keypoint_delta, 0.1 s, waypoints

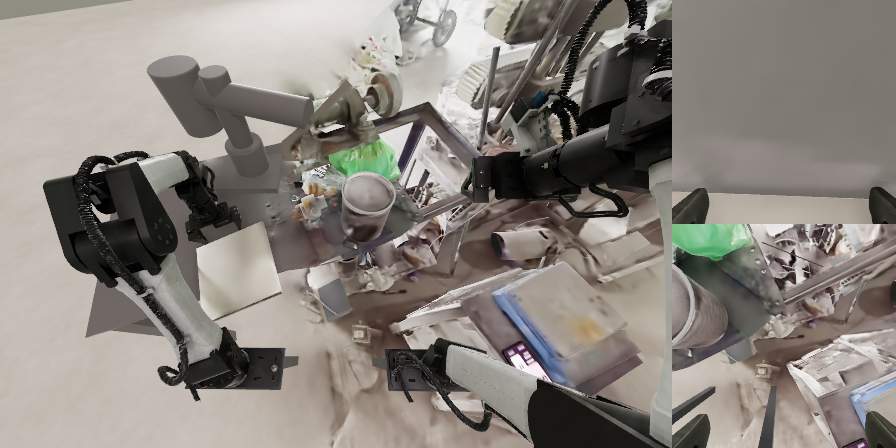R 279 294 252, 3 88 48, 100 -2 -1, 94. L -340 584 315, 6 98 -17, 87 3 49, 94. Camera 599, 0 86 52, 100 0 0

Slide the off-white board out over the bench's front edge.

L503471509504498502502505507
